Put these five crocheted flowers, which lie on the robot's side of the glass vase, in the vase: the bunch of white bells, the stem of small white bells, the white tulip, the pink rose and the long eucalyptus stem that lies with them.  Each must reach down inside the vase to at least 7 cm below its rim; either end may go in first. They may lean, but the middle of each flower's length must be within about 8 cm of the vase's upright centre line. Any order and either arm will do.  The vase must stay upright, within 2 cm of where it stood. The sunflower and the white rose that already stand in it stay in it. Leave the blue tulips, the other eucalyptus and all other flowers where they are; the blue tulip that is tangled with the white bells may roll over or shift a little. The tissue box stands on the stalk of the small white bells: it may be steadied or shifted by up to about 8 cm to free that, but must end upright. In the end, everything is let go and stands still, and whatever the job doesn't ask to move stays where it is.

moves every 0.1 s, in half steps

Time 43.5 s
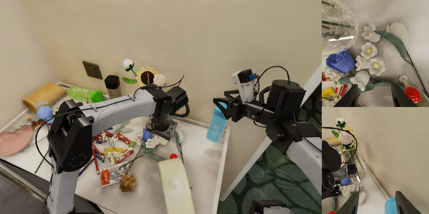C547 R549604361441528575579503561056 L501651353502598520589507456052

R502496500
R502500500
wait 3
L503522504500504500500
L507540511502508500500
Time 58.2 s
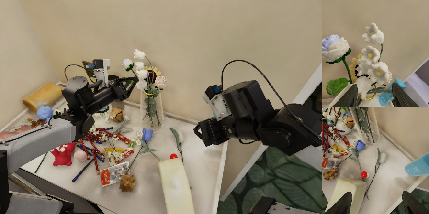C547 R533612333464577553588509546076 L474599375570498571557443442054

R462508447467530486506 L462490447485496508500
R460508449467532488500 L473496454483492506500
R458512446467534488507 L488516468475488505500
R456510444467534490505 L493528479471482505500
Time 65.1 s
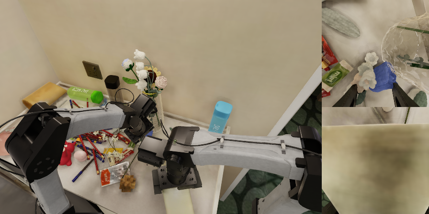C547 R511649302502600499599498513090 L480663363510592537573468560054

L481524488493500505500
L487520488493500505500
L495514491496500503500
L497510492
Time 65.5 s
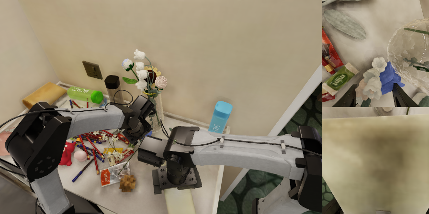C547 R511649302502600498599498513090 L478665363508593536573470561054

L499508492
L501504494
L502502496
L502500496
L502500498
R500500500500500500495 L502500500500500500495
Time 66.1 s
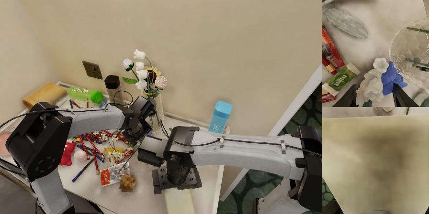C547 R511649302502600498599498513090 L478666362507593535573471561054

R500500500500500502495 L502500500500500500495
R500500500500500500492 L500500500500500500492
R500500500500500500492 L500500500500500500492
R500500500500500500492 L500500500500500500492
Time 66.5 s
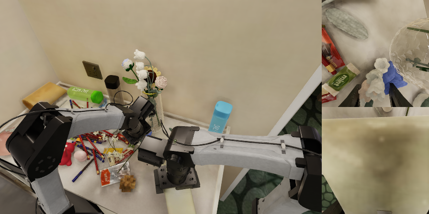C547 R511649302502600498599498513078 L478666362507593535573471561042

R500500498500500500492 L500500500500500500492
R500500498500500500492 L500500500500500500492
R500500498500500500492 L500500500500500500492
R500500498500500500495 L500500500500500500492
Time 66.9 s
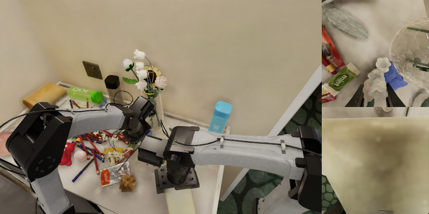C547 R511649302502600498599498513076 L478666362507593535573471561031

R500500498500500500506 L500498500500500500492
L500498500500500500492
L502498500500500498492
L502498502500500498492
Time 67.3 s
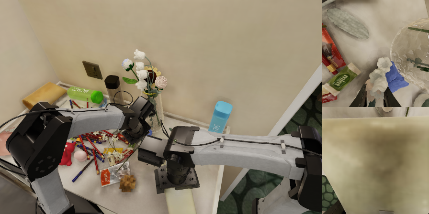C547 R511649302502600498599498513076 L477666362507593535573471562024

L502498500500500498495
L502498500500500500495
L502498500500500500506
hold
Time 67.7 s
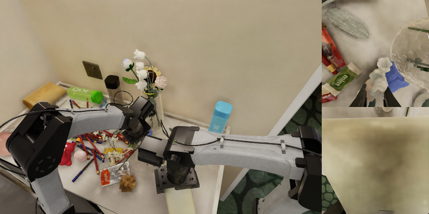C547 R511649302502600498599498513076 L477666362507593535573471562024

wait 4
R500488498
R500474496
R499462496
R495450495
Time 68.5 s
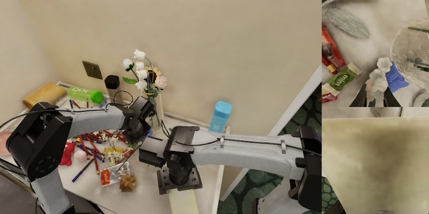C547 R514649301507600497599494513076 L477666362507593535573471562024

R480452502505500511500 L502470500510500503500
R473458503504500515500 L500442500521502509500
R477466503504500513500 L484430516530502506500
R479468504504498513500 L467420538538504503500
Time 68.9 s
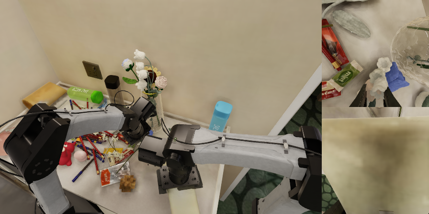C547 R514647301506600497599494512076 L477665361504593536575473561024

R479468504504498513500 L447422558541506497500
R479468504504498513500 L433430568539506495500
R483472504503498510500 L439442555531508498500
R492480501501500506500 L446438546528510501500
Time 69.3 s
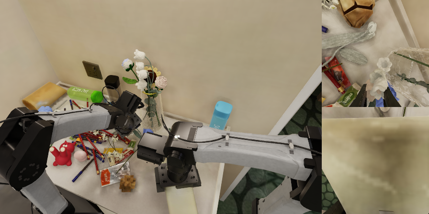C547 R512644302502600499599498512076 L468658371507586551574461555024

R496490500 L452428544530510504500
R498498500 L452420546532508504500
R492506499 L453404539535506510500
R486514496 L456392531538506517500
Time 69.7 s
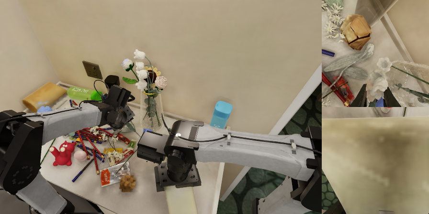C547 R511643302501600499599499512076 L461653376506581558576459550024

R484518496 L463392526538504519500
R486526498 L470382514539498525500
R490532501 L477374505543494529500
R494534499 L481384504539492525500
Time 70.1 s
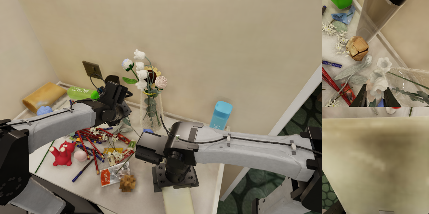C547 R509643301498600500599502513076 L458642377498573568582462543024

R502540496497500492500 L488374497541492529500
R507546495497500492500 L487366490542490533500
R509546495497500490500 L489374493539492527500
R513542496496500487500 L487366490541492527500
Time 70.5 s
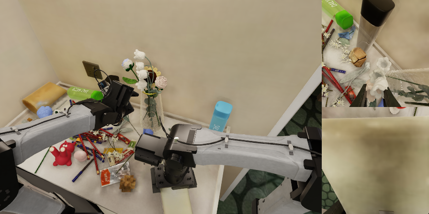C547 R508645301497600500599503513076 L459633375489564576586468539024

R512536497495500489500 L487362488541490527500
R512534497497502490500 L492370487539492525500
R512534497497500490516 L494364483538496521500
R512534497495500489516 L498360480538500519500
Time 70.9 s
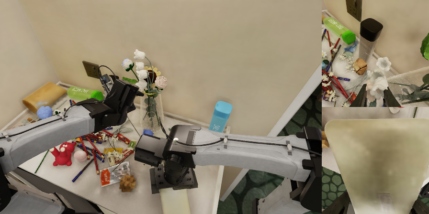C547 R508645301497600500599503513082 L459623374481553583590476536024

R510530497497500490510 L505354476536502515500
R508524497497500492500 L507352475537506513500
R506514499 L509354473535508510500
R502504500 L512356469533510510500
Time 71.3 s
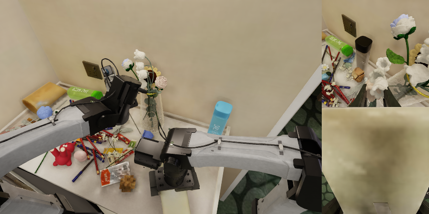C547 R509649301501600499599499513092 L464608370482540590594481527024

L507374477528508505500
L507374475528508503500
L510370471530510504500
L514360465532512504500
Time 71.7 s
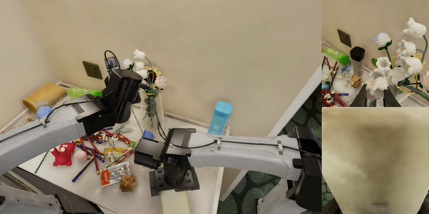C547 R509649301502600499599498513092 L468598369486533593597484520024

L504374470528508501500
R500454500 L506358465530512504500
R500408498 L515340458534516506500
R488414503 L509360463530514504500
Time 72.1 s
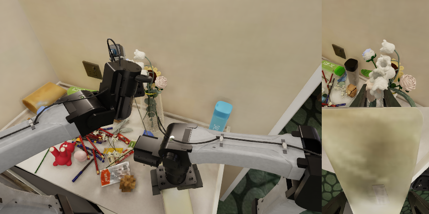C547 R511645300506600497599495513092 L474585366494524597599487509024

R486414516508498513500 L505352458530514506500
R504414521513496510500 L508344455531516508500
R510418533520494515495 L516338452533518508500
R512432546526492519495 L512352455531516508500
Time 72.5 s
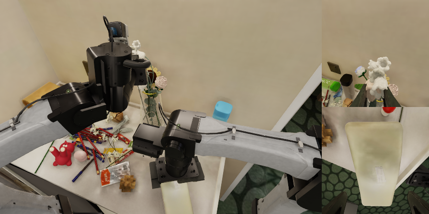C547 R511633302502600501599498515089 L480564360505509599600492496024

R524442553530490518500 L509372459527514511500
R523454543527492513500 L502402468519510508500
R525462545529490512500 L506404468519512506500
R532470550529490510500 L510398467521514507500
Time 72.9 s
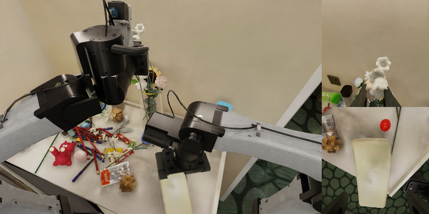C547 R513627308494599512598504519088 L483552357510502599599499490024

R540472555531490510500 L515386462523516507500
R533474544527490507500 L508404467520514504500
R538470549531488508495 L509400473522516505500
R543468560537486511495 L513394479524518505500
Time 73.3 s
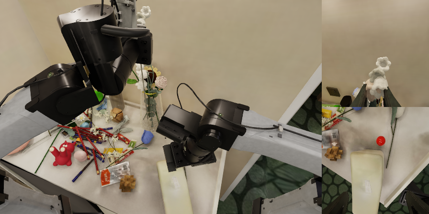C547 R517625313488597522597507523085 L486543355516496599599504485024

R544470554533488508494 L512406481520518504500
R546466554535486506492 L505430511518516502500
R545468558537486509494 L497450540516514502500
R544472552534488506500 L494462546512512499500
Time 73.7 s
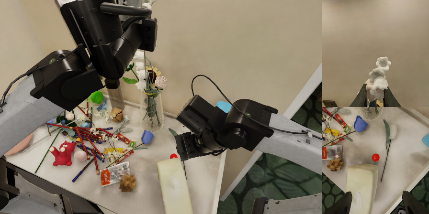C547 R522622322478591536595512529075 L490536359522492597597510479024

R543470544532488504495 L498466548512512497500
R539472543530486504495 L496464550513512494500
R541474547532486504500 L489464559513510492500
R532480532524488501500 L489462537513510492500
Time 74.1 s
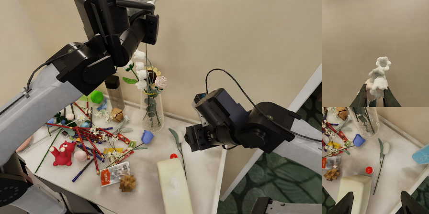C547 R528618331471581550593511535071 L491539373524493597596513477024

R536476535528484503500 L491456507513510492500
R541472547533482510500 L490448485513508490500
R534476534525484507500 L483442478514506488500
R533474530528480505495 L478444479511504489500
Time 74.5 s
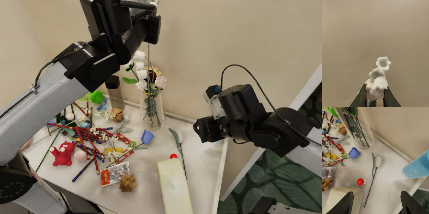C547 R534614340466571562591511539070 L493540376527492596596513474024

R529474540533476510495 L478444479511502489500
R525480529525480507494 L478444479511502489500
R523478525528476505492 L480458481509502491500
R524472537533474510494 L484472486507500495500
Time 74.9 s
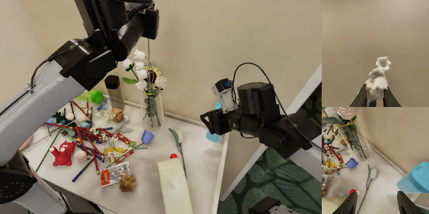C547 R540611349459558570589509545060 L492536375528489595596511474024

R521478525525478507500 L485478488504500497500
R514478518523476507495 L487480488
R510474519527474509495 L489484491
R515472524527478509500 L493490493
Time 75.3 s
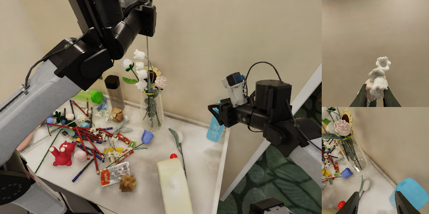C547 R546608356452545575586506551054 L490534373528487595596510474024

R503486506517480506500 L496498498
R499488506513482506500
R501488508513484506500 L502504502
R507486511513488506500 L504504502
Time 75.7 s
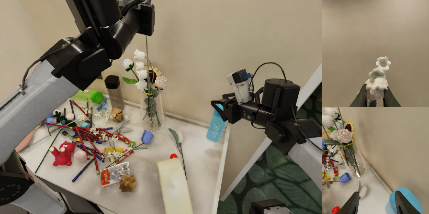C547 R547606359447538576583504555054 L490533373527486595596510474024

R503490506511488505500 L502504502
R503490504509488505500 L502504502
R503492504509490505500 L502504502
R503492504510490503500 L502504502
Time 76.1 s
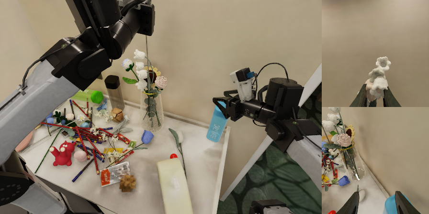C547 R549604362444532576581504558054 L490533373527486595596510474024

R503492504510492503500 L502504502
R502492502508492503500 L502504502
R498496498504494502500 L502504502
R499498494 L502504502
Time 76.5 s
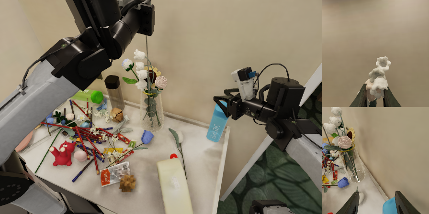C547 R550604363442529576580503560054 L490533373527486595596510474024

R499496494 L502504502
R500496496 L502504502
R500496496 L502504502
R500496496 L502504502
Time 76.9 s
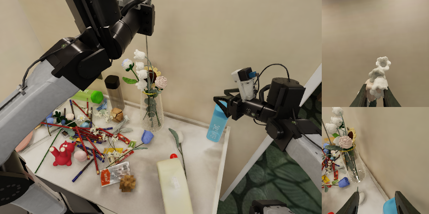C547 R550604363441529575579503561054 L490533373527486595596510474024

R499496496 L502504502
R500494496
R500494498
R500496498 L502504502
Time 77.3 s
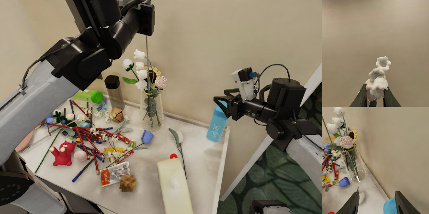C547 R550604362440528575579503561054 L490533373527486595596510474024

L502504502
hold
L502504502
hold
L502504502
L503508508510498497500
L504514517523498497500
L502536514514498504500
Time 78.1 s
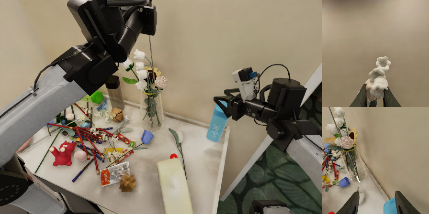C547 R550604362440528575579503561054 L491534376525478594597508476024

L501546504503498508500
L495542491
L488538484502498496500
L488544484501498494500
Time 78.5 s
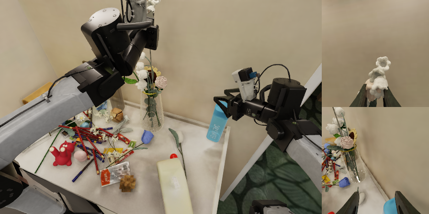C547 R550604362440528575579503561054 L491543377525478594597511477024

L491552489499496494500
L493560491497496494500
L491562491495496493500
L491560489495496493500
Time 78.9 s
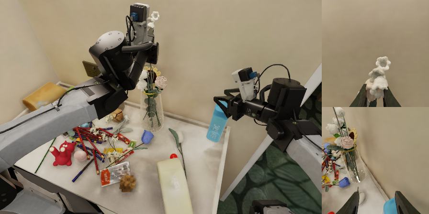C547 R550604362440528575579503561054 L491555378523479595597510479024

L494556485497498492500
L496554481499500492500
L500558482499500494500
L504562482
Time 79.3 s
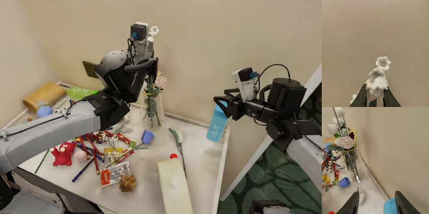C547 R550604362440528575579503561054 L490565377522477595598508480024

L504562482
L504564482
L506564485
L506566485
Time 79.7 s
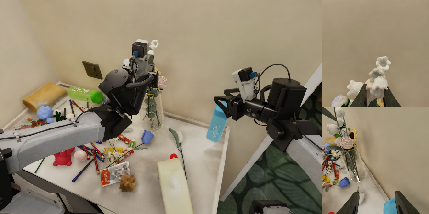C547 R550604362440528575579503561054 L490574376522476595598507480024

L508572487
L511556491
L513558496494500501500
L515558496494500501500
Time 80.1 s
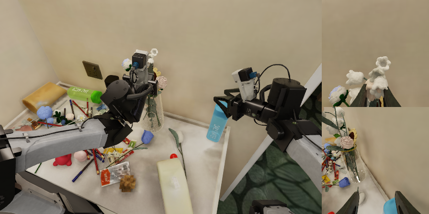C547 R550604362440528575579503561054 L490581375521475595598506480024

L515562494494500501500
L515552496494502503500
L513546496494502503500
L511540495
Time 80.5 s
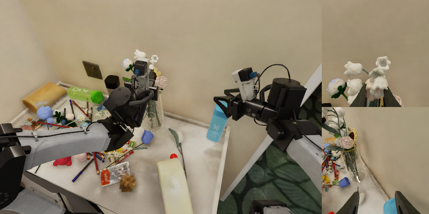C547 R550604362440528575579503561054 L490586374521476595598506480024

L513540496
L513542496494502501500
L513542496
L513542494
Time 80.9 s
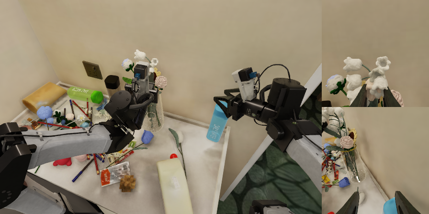C547 R550604362440528575579503561054 L490589374521476595598506480024

L513540494
L513534494
L513528496
L511524495
